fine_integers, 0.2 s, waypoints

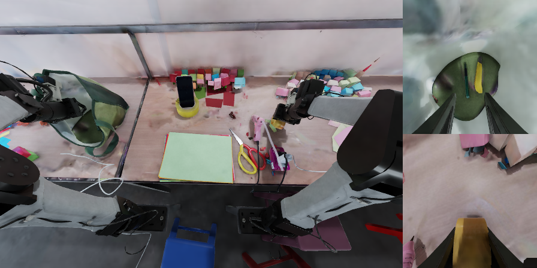R 432 -372 42, 48 -15 -87, -33 -94 -2, 46. L 381 524 146, 65 20 -74, 31 -95 2, 48. Camera 56 -1 556, 47 2 -88, 2 -100 -1
43244,-37247,4214,29310,-5078,7906,4584,38056,52448,14593,-28033,-4589,-10981,4837

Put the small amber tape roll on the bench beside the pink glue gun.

42653,-37661,3214,29296,-5190,7376,560,39067,51971,13093,-28008,-4544,-10959,4788
